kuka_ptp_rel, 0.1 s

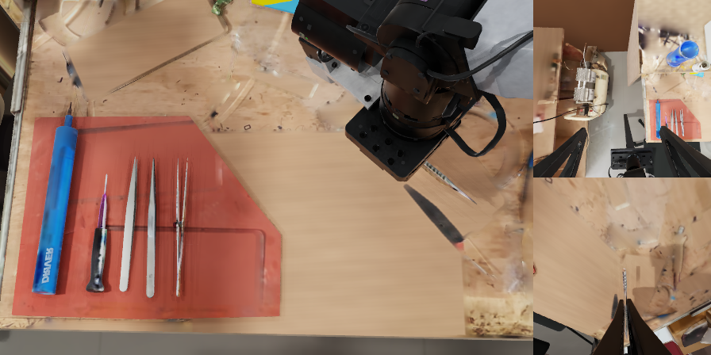R joints 55 121 95 -64 2 8, 239 -71 51, 3 0 -100, 73 -69 3, 7. L joints 12 76 97 -83 6 11, 273 442 306, 48 0 -88, -1 -100 0, 95. Camera 0 8 702, 30 7 -95, 2 -100 -7

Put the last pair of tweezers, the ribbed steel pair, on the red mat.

R: PTP_REL {A1 0.32, A2 0.09, A3 0.29, A4 -0.18, A5 -0.05, A6 -1.16}
R: GRIP(2.1)
